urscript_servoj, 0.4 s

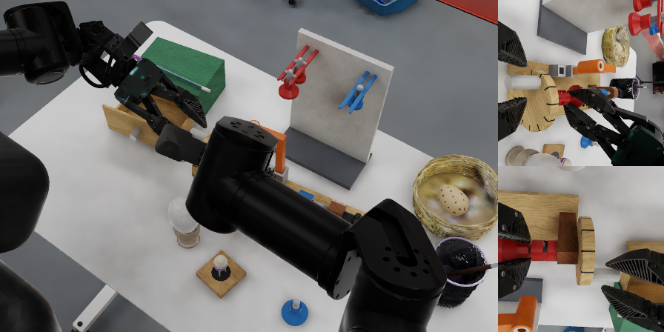R joints -75 -23 96 -106 -20 62 15, 508 44 100, 47 30 -83, 84 13 53, 19. L joints -59 50 -79 -65 46 -9 -57, 521 161 116, 12 -84 -53, -99 -15 1, 39. Camera 18 -325 967, 47 34 -81, 59 -81 0
servoj([-1.3031, -0.4100, 1.6708, -1.8503, -0.3557, 1.0847, 0.2665]) # right
rq_move(204) # right
servoj([-1.0309, 0.8762, -1.3726, -1.1368, 0.8000, -0.1533, -0.9886]) # left
rq_move(149) # left

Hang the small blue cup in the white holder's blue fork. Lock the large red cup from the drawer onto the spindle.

rq_move(255) # right
servoj([-1.0274, 0.8710, -1.3733, -1.1302, 0.7986, -0.1566, -0.9871]) # left
rq_move(255) # left
